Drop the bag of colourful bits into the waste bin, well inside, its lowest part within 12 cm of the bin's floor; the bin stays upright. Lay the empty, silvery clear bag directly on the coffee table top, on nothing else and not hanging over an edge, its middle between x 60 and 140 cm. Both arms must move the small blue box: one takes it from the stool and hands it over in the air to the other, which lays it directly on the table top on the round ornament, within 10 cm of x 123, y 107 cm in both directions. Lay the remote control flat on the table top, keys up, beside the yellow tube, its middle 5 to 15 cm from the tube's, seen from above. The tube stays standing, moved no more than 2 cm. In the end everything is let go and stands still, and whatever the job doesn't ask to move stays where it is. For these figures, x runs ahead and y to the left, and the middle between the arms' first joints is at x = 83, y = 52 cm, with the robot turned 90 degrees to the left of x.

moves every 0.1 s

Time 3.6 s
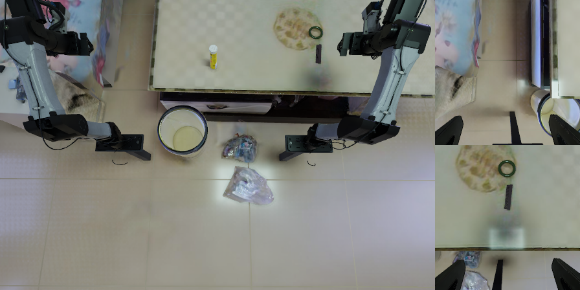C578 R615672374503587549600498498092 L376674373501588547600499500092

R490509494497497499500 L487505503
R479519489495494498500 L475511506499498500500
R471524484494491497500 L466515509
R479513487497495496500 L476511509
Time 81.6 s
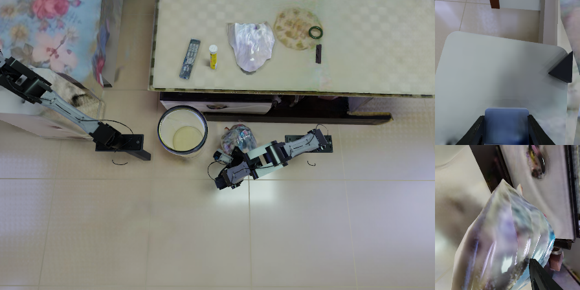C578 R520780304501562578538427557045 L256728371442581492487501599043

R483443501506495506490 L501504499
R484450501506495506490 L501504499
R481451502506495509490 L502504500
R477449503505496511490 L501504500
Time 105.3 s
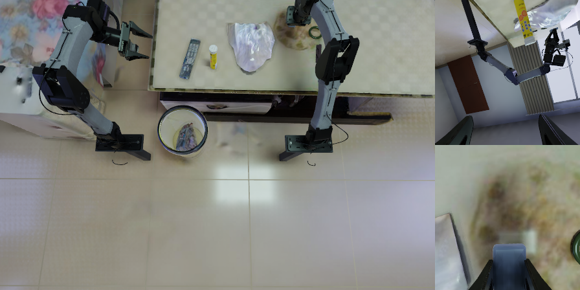C578 R584722441499591541600502497031 L438678377595531492517471594070

R513528496495497498490
R506524495497497498490
R501523495498497499490
R501523493497497499490
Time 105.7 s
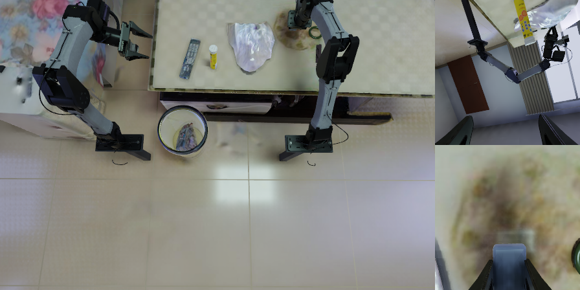C578 R586728442500592540600501498031 L438678377595531492517471594070

R501519492497498499490
R501517493497498499490
R501517493497498499490
R501517494
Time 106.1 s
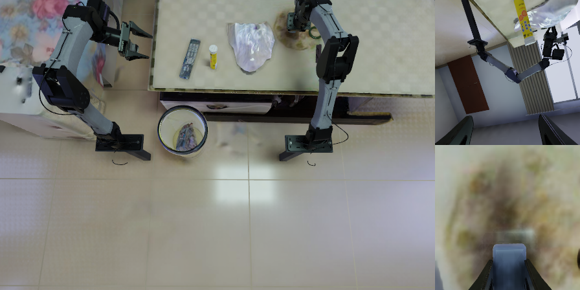C578 R586730441500592539600501498031 L438678377595531492517471594070

R501516493498499499490
R501516493497499499490
R501515492497499499490
R501512494
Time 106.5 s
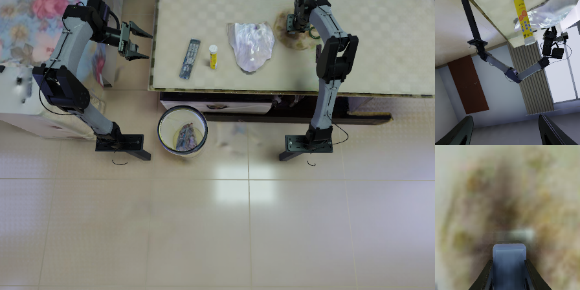C578 R587732441500592539600501498031 L438678377595531492517471594070

R501512493497499499490
R501511493
R501511493
R501511493
R501511493
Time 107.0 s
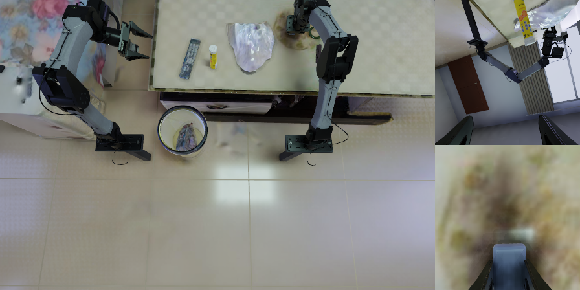C578 R587734440500592538600501498031 L438678377595531492517471594070

R501508495
R501504498
R500502498
R500502498
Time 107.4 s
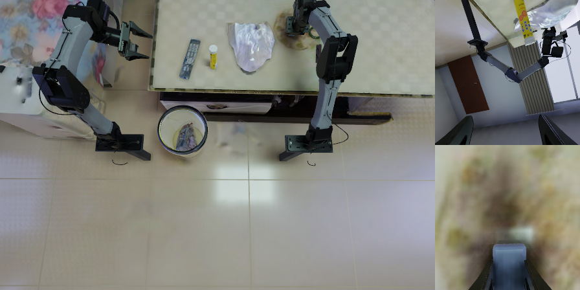C578 R587734440500593538600500499031 L438678377595531492517471594070

R500502498
R500502498
R500502498
R500502498
R500498498500500500529
R500494498500500500529
R500492499500500500522
R497490499
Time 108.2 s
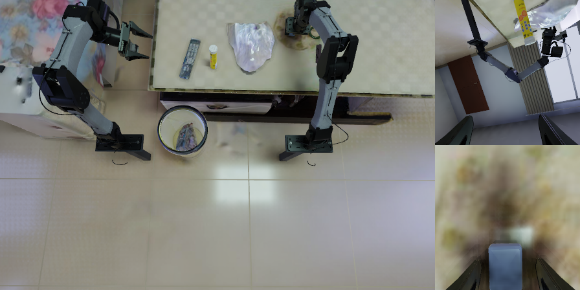C578 R588735440501593538600500499059 L438678377595531492517471594070

R497484499
R497478500
R497465500
R496454503504499501500
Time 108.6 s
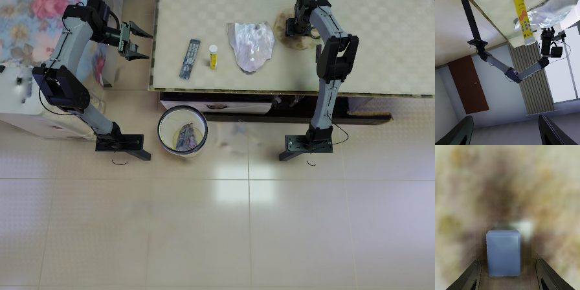C578 R588734436502595531600499499059 L438678377595531492517471594070

R496437507507499501500
R495426507508499501500
R495422505509499501500
R495423504510499501500
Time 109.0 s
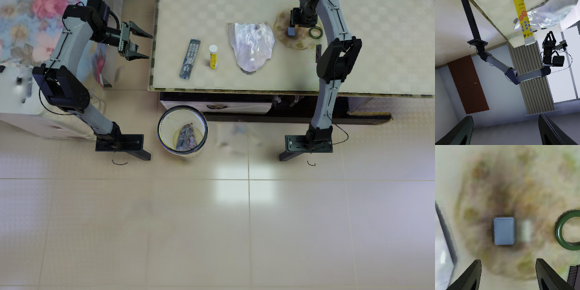C578 R588719435502595531600498499059 L438678377595531492517471594070

R495445504508499501500
R495466507507500501500
R495486505504500501500
R495493504
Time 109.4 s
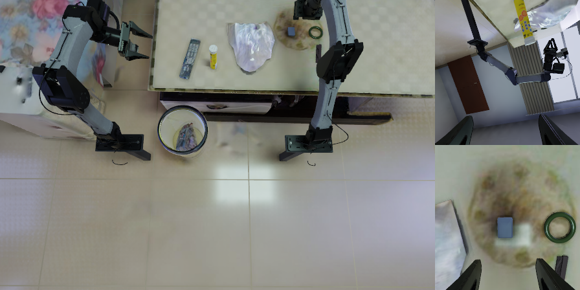C578 R588708435501594535600499499059 L438678377595531492517471594070

R495492503
R495492504503499501500
R496491503503499501500
R496492503
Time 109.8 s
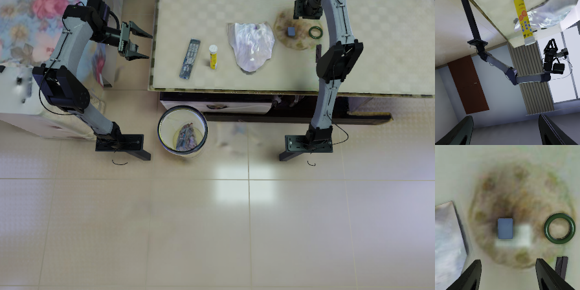C578 R588707436501593536600499499059 L438678377595531492517471594070

R497494502
R498497501
hold
hold
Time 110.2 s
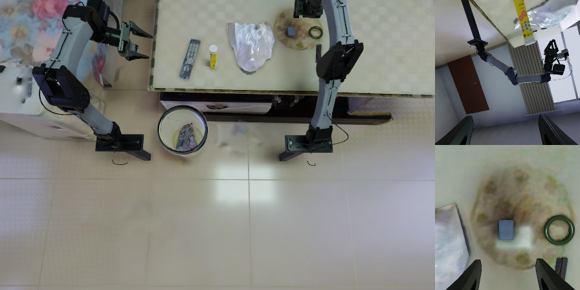C578 R588706436500593538600500499059 L438678377595531492517471594070

hold
hold
hold
hold
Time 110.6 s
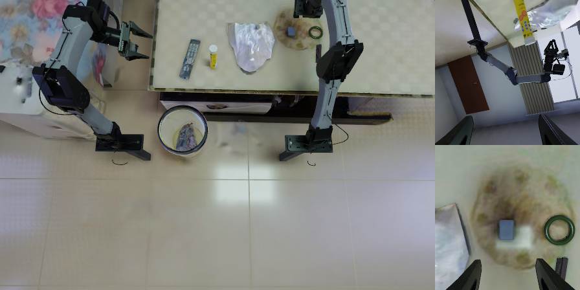C578 R588706436500593538600500499059 L438678377595531492517471594070

hold
hold
hold
hold
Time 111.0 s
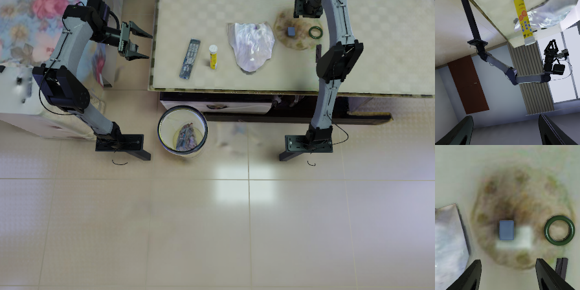C578 R588706436500593538600500499059 L438678377595531492517471594070

hold
hold
hold
hold
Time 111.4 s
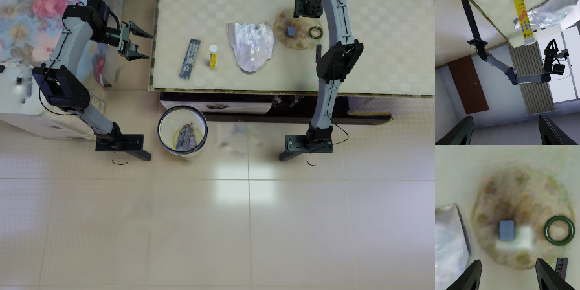C578 R588706436500593538600500499059 L438678377595531492517471594070

done
